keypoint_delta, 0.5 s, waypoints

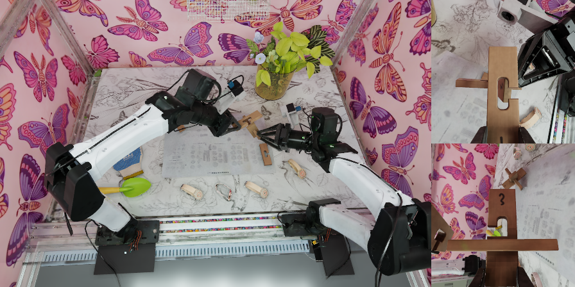R 152 646 388, -89 31 33, 38 91 17, 27. L 63 587 392, 76 63 16, 42 -28 -86, 27. Camera 825, 1 88 48, 100 -1 0

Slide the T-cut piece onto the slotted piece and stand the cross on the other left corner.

R500500500504511502496489498 L501498500497501506509494485
